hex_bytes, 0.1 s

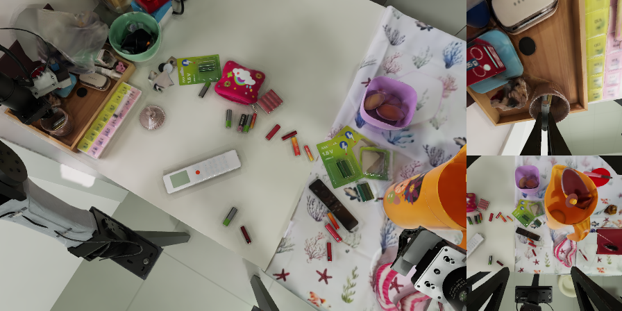R 292 455 -26, 21 89 40, 88 1 -48, 92. L -462 684 291, 4 100 6, 71 1 -70, 9. Camera 758, 0 97 26, 100 0 0

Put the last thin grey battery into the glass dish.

800800800800800800006800802837800800800FFF
